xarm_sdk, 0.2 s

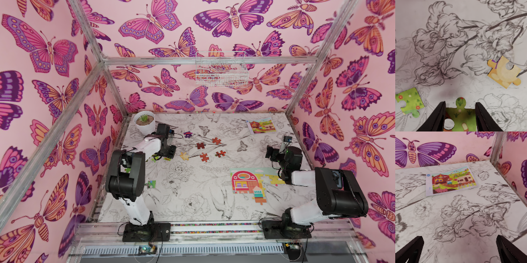R 379 -357 94, 90 -13 -42, -16 -99 -3, 92. L 378 236 58, 34 -10 -94, -26 -96 1, 39. Camera -137 90 879, 63 -1 -77, -2 -100 0
right.set_servo_cartesian([379.1, -356.8, 94.2, -176.4, -65.2, -12.3])
right.set_gripper_position(849)
left.set_servo_cartesian([377.7, 236.4, 57.6, 179.5, -20.7, -15.2])
left.set_gripper_position(356)

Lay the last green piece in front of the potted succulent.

right.set_servo_cartesian([379.1, -356.6, 94.2, -176.3, -65.2, -12.3])
right.set_gripper_position(850)
left.set_servo_cartesian([370.3, 262.6, 84.3, 179.5, -25.3, -10.4])
left.set_gripper_position(320)
